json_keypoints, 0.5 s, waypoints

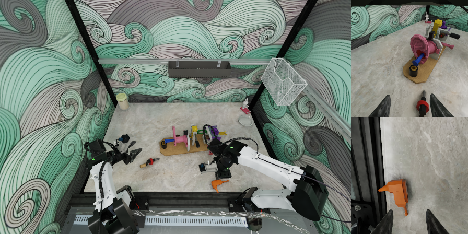R 131 -150 87, -8 10 -99, 100 7 -7, 45. L 231 273 194, 66 -66 -35, -71 -71 1, 56. Camera -132 66 861, 65 1 -76, 1 -100 0
{"right": {"points": [140.5, -161.7, 206.3, 98.8, -151.7, 89.6, 163.2, -147.5, 84.9]}, "left": {"points": [152.0, 352.5, 236.1, 204.2, 246.0, 194.0, 258.0, 299.8, 193.3]}}

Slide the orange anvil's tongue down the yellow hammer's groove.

{"right": {"points": [114.6, -164.3, 197.2, 81.0, -172.1, 77.7, 145.4, -159.6, 76.8]}, "left": {"points": [151.0, 352.6, 237.5, 203.1, 246.1, 194.6, 257.5, 300.5, 194.6]}}
